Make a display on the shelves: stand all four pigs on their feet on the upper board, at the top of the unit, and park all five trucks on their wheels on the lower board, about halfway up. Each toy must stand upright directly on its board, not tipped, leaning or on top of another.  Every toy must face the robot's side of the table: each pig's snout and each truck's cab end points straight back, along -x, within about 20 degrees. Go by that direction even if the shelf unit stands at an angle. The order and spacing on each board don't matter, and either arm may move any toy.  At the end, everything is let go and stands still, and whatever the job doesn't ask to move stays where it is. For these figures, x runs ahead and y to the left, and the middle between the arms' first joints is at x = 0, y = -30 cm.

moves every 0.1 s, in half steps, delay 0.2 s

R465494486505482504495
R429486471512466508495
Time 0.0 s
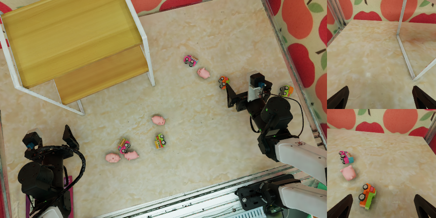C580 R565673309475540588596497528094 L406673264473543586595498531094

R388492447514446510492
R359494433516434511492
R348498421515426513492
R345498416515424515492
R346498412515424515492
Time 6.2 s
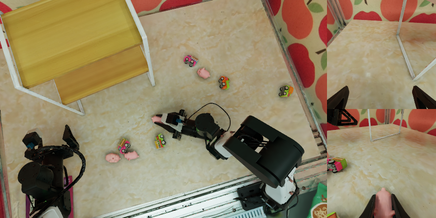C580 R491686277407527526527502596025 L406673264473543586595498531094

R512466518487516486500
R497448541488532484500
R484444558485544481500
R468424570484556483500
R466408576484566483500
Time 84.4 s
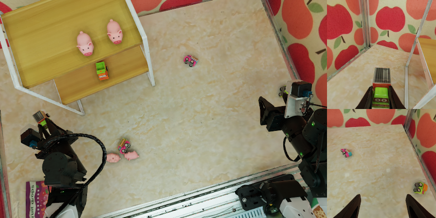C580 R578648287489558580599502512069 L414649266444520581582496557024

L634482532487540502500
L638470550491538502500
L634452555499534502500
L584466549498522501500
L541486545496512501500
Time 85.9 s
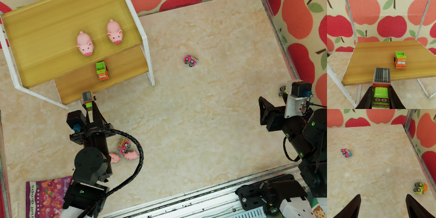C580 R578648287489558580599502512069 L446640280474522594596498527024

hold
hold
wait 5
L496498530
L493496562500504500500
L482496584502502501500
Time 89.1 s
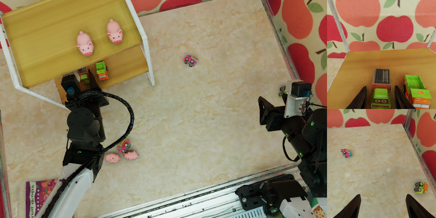C580 R577649288489560579599505511069 L440644301473522594596499527041

R410548576451546526500 L531498392494500500505
R410550574449552519500 L530498373489502501500
R409544572453556512500 L499518371480502503520
R411552570453556503500 L471534382470500504519
R418558560455556496500 L421546390462494502510
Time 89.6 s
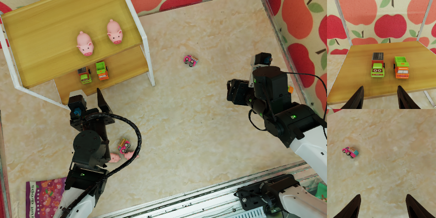C580 R554661305492583555597519485069 L447641283477523595597501523060

R424560553458554488500 L385554392452492499500
R433556545463550483500 L372558380450490494500
R438554541466544480500 L384562369447492489500
R451550532473538478500 L410566356451494482500
R459546528479532479500 L428564351454494479500
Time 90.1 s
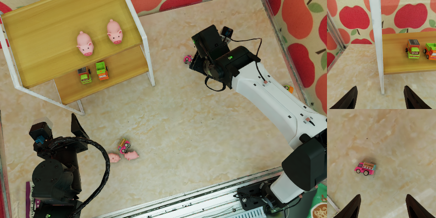C580 R532670323504593537589513457069 L422640264466538586594503535069

R479538509483524480500 L460562370463496477500
R494532498485516481500 L483560393469498479500
R510526486487512482500 L504556426476502483500
R514522487490508485500 L512550445482502484500
R515522484490506485500 L512542464484504489500
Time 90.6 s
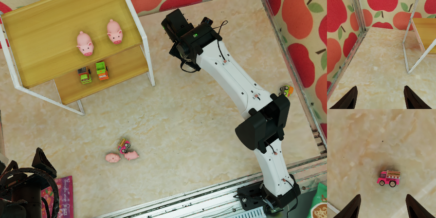C580 R521674331511594532583509445069 L407642242462552577590500544069

R515522484492504485500 L513538475488504492500
R513524485493502488500 L513534483490504493500
R515524484493502488500 L513530485491502493500
R513524485493502488500 L510528486493502496500
R512518489495502488500 L510526486493500496500
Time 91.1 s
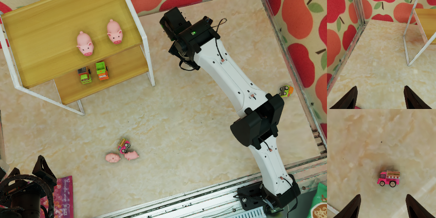C580 R522675331513594530582507444070 L408644240465555576590499543069

R509516490495502490500 L508522488495500496500
R507514491496502493500 L506512493
R505510495 L503506497
R504502499
hold
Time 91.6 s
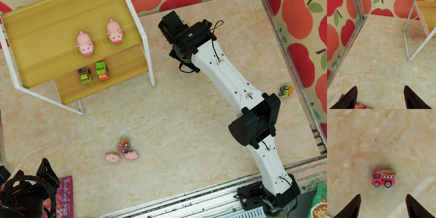C580 R523677329518594528582502443070 L408647238466558574590498543069

hold
hold
hold
hold
hold
hold
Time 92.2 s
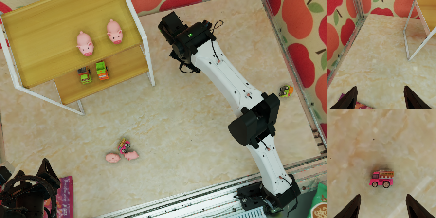C580 R524677329518594528582501443070 L409647238466558574590498543069

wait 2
R504522516501496502500
R508544531503490503500
R508558529502490501500
R513556527501492502500
R509542526
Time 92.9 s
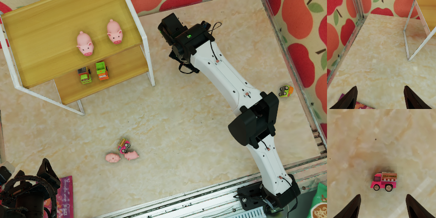C580 R524682330518594528583500445070 L409647238466558574590498543069

R507538519
R504526514501498502500
R504522509
R503518505
R505516504
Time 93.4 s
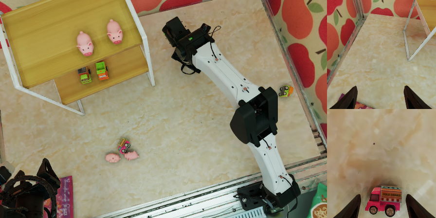C580 R525688333517594530584502445070 L409647238466558574590498543069

R506512502
R506512500
R506512500
R506512500
R506510500
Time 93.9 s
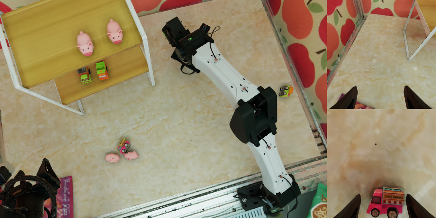C580 R525689334517594530584502445070 L409647238466558574590498543069

R504506499
hold
R496498499
R496496501
R496494501
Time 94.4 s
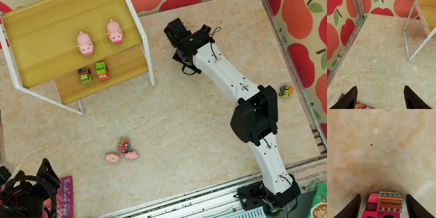C580 R527691334518594529584501446070 L409647238466558574590498543069

R498494501
R498494501
R498494501
R498494501
R498494501
R498494501500500500495
R498496499500500500495
R501500498500500500492
R502506494498500499492
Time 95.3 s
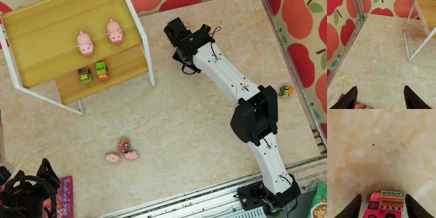C580 R526690334517594529584502446067 L409647238466558574590498543069

R502508494498500499492
R501506496498500499492
R501506496498500499492
R501502498500500500492
R501502498500500500492
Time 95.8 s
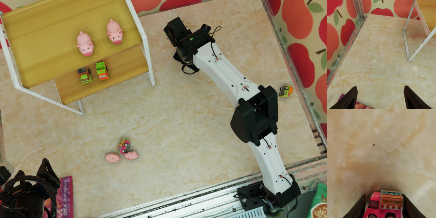C580 R526690334517594529584502446050 L409647238466558574590498543069

R501502498498500499492
R501502496498500499495
R501502496498500499495
R499488496498496499506
R495474495498494499500
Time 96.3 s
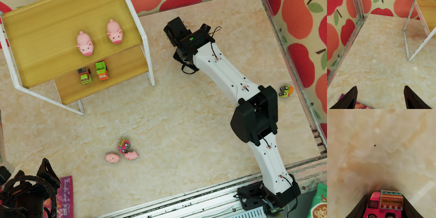C580 R526690334516594530584502446048 L409647238466558574590498543069

R484454489503486503500
R473432486509478507500
R474424451509464507500
R470412423512454508500
R478414394516448511500
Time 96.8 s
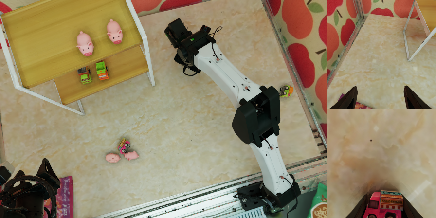C580 R527689329516595526588498452048 L409647238466558574590498543069

R484420389521446514500
R504446385521448514500
R516470384519450514500
R520488400517456513500
R515494417517462513500
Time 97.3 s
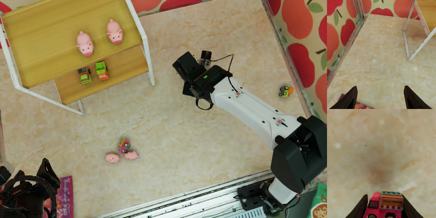C580 R533683298509596527598496482048 L409647238466558574590498543069

R501498452517472513500
R493502473517480513500
R484504498515486513500
R481504509513490512500
R477496516513494512500
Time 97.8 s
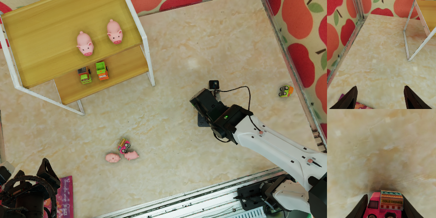C580 R541690280504596528600497498048 L409647238466558574590498543069

R482500512510496509500
R488500505505496505500
R492500500
R494500498
R495500496
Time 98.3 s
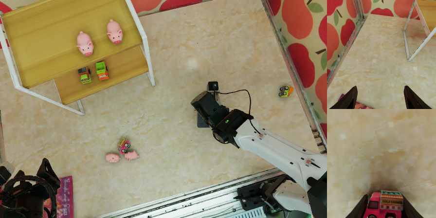C580 R539690283499594533600501499048 L409647238466558574590498543069

R495500496
R495500496
R495500496
R497500497
R497500497
hold
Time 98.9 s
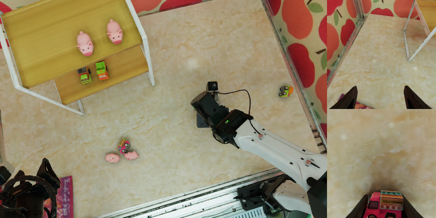C580 R538690283499594533600501500048 L409647238466558574590498543069

hold
R501500498500500500520
R501500498500500500520
R499496502502500501512
R495490511
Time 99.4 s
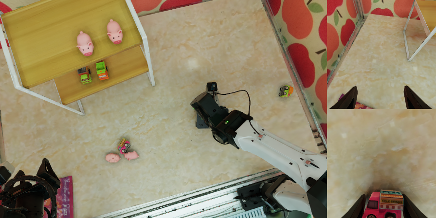C580 R539691281499595531600501501067 L409647238466558574590498543069

R494488513506502502500
R494488513506502502500
R499480502502502499500
R506470493499502496500
R506452479493500496500
R507436469488498497500
R510436465472496496500
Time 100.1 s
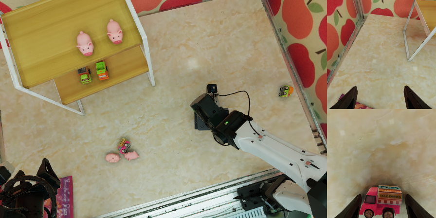C580 R539689279500596529600499502067 L409647238466558574590498543069

R515446463454496495500
R516460480431498495500
R521476491413502492500
R519496505407502492500
R515504504410502495500
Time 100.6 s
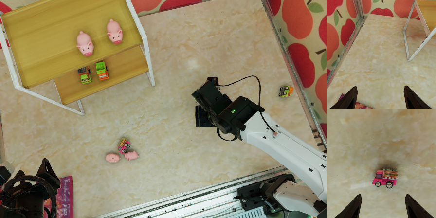C580 R537676281499600508600501503067 L409647238466558574590498543069

R514502494424500495500
R512498487438500497500
R513498477453500497500
R510498478465500498500
R513500477473502499500
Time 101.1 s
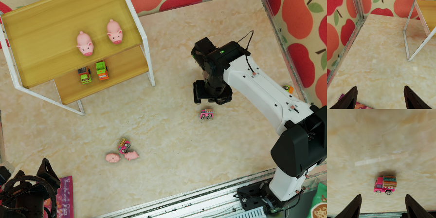C580 R537677289500596473600501501067 L409647238466558574590498543069

R512502480480502498500
R513504483482502497500
R512506487486504498500
R512508489487504496500
R512508489487504496500
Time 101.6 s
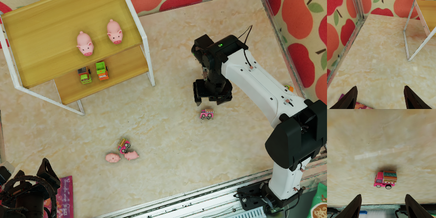C580 R537676287500594467600501502067 L409647238466558574590498543069

R509506490488502497500
R505504491492502498500
R502498494
hold
hold
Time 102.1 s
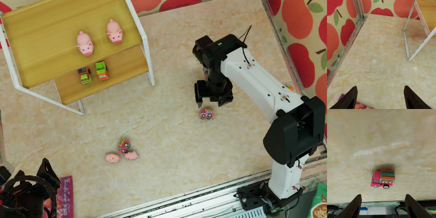C580 R538677286501592461600499501067 L409647238466558574590498543069

hold
hold
R494524498503498503500
R487550494507496504500
R489564487505496504500
R492560485506496502500
